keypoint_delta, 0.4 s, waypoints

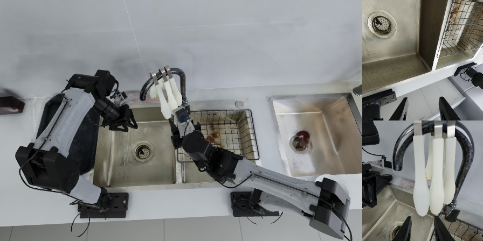R -26 625 255, -49 31 82, 87 6 49, 32. L -198 694 252, 44 87 -22, 90 -42 12, 42. Camera 885, -1 93 37, 100 1 0

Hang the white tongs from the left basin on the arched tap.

R500479496497468505488475501 L500500500504498500496502500
